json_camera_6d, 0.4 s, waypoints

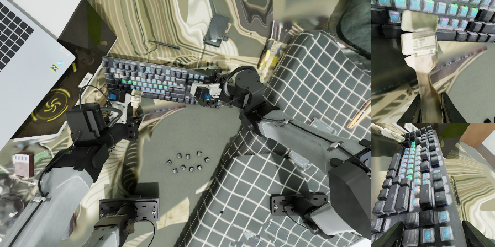R 34 -143 519, -82 -42 38, 22 -86 -47, 75. L -172 -16 527, 28 -39 88, 96 15 -24, 26. Camera 605, 1 3 -100
{"right": {"position": [0.034, -0.143, 0.519], "rotation": [-0.525, 0.301, -0.796, 0.221, -0.855, -0.469], "gripper": 0.075}, "left": {"position": [-0.172, -0.016, 0.527], "rotation": [0.039, -0.909, -0.415, 0.960, 0.149, -0.238], "gripper": 0.026}}

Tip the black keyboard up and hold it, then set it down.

{"right": {"position": [0.034, -0.143, 0.519], "rotation": [-0.525, 0.300, -0.797, 0.221, -0.856, -0.468], "gripper": 0.062}, "left": {"position": [-0.206, -0.029, 0.527], "rotation": [0.058, -0.892, -0.448, 0.958, 0.176, -0.227], "gripper": 0.000}}
